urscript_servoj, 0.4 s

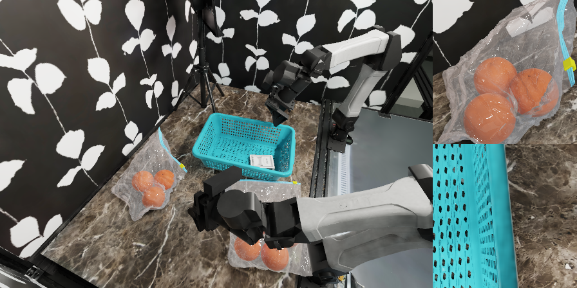R joints 38 85 73 -55 15 31, 255 -135 139, 45 2 -89, 8 -100 1, 73. L joints 21 64 34 7 35 28, 344 353 147, 91 -27 -33, -35 -91 -23, 39. Camera 169 593 677, 31 -64 -70, -90 -45 0
servoj([0.6695, 1.4770, 1.2655, -0.9625, 0.2652, 0.5367]) # right
rq_move(2) # right
servoj([0.3633, 1.1190, 0.5857, 0.1229, 0.6073, 0.4893]) # left
rq_move(120) # left

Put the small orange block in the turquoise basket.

servoj([0.4165, 1.3550, 1.1605, -0.9878, 0.1390, 0.3794]) # right
rq_move(0) # right
rq_move(121) # left
